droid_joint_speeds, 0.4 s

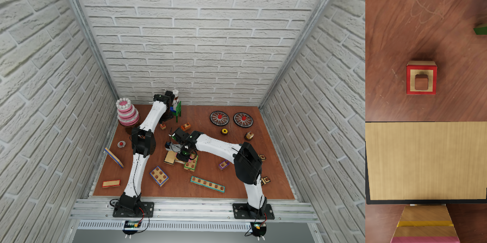R joints 53 118 95 -52 -5 -20, 266 69 65, 8 25 -97, 96 -29 0, 31. L joints -17 142 144 -81 -12 -51, 506 188 104, 22 14 -96, 58 -82 1, 55. Camera -115 67 889, 62 0 -79, 1 -100 1

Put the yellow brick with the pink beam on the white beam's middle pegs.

[0.00, 0.00, 0.00, 0.01, 0.00, 0.00, 1.00, 0.00, 0.00, 0.00, 0.00, 0.00, 0.00, 0.42]
